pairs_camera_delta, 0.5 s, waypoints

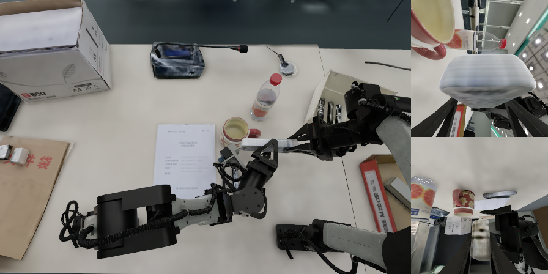R 235 22 587, -69 23 69, -8 92 -38, 25. L 180 33 598, 51 -80 31, -7 -40 -91, 79. Camera 728, 0 -34 -94

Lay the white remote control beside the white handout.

R: position x=+1 y=+0 z=+2 rotation rx=-0.5 ry=+0.2 rz=-0.1 grip=-25 | L: position x=+0 y=+0 z=-1 rotation rx=+0.0 ry=+0.2 rz=-0.2 grip=-62
